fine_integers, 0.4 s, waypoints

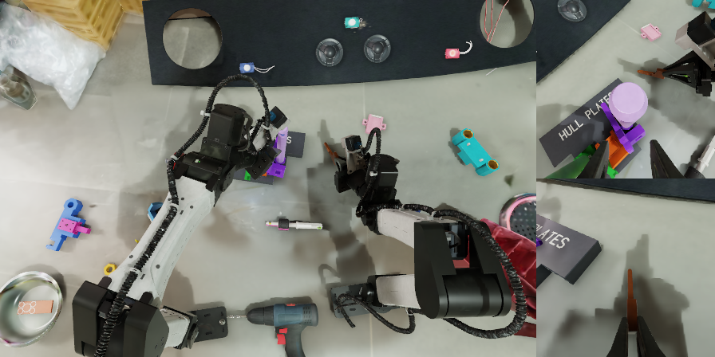R 360 -223 46, 80 20 -57, 22 -97 -4, 8. L 366 -33 190, 37 -63 -68, -86 -52 1, 37. Camera 87 17 829, 30 -5 -95, -15 -99 0
36021,-22345,4576,-26538,-2623,-13770,816,36593,-3257,19029,22352,-12562,9652,3695

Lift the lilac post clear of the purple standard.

37108,-22961,3869,-26408,-1694,-15143,0,36622,-3227,19016,22373,-12562,9661,3774
